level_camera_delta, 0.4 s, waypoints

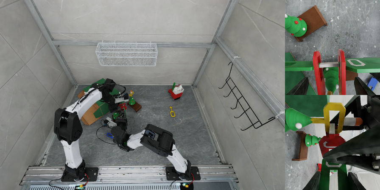R -109 729 450, 10 1 99, -1 -100 1, 43. L -151 733 503, 39 92 10, 25 0 -97, 74. Camera 876, 2 76 65, 100 -2 0

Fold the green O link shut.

R500501500500500499457 L511498516501496499501
